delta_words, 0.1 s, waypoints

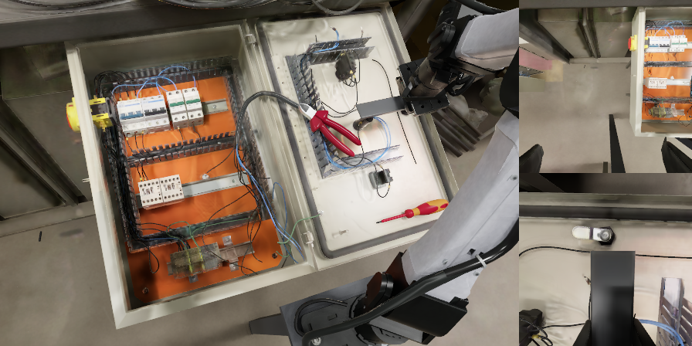R 397 583 442, 22 94 28, 32 20 -93, 29. L -328 231 128, -16 88 45, 96 2 29, 92. Camera 549, 13 91 40, 99 -15 0

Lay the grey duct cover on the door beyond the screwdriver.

R right 11 up 5 near 25 ccw 3 close 15 L right 0 tipaway 0
